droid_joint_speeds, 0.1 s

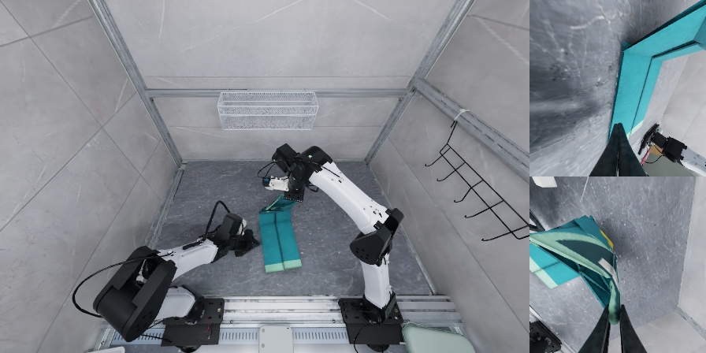R joints 41 121 132 -89 10 -38, 345 -42 223, 26 1 -97, 94 -22 25, 11. L joints -30 82 27 -1 28 -57, 224 92 38, 22 -65 -72, 26 -68 69, 0. Camera -47 64 799, 64 0 -77, 0 -100 0

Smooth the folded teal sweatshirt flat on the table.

[0.00, 0.00, 0.00, 0.00, 0.00, 0.00, 1.00, -0.10, 0.05, -0.08, 0.24, -0.01, -0.08, 1.00]
